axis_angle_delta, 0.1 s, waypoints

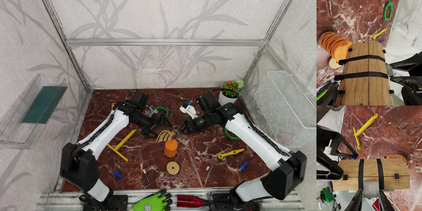R 247 -49 231, 2 69 -72, 37 -68 -63, 23. L 259 34 223, -10 -78 -62, 13 -63 77, 93. Camera -124 66 885, 63 -1 -78, -1 -100 1

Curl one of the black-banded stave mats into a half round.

right position: 3.3 0.8 2.2; rotation: 0.33 -0.93 -0.14 10.7; gripper: 0.0
left position: -3.6 -0.5 0.7; rotation: 0.11 0.94 -0.33 7.4
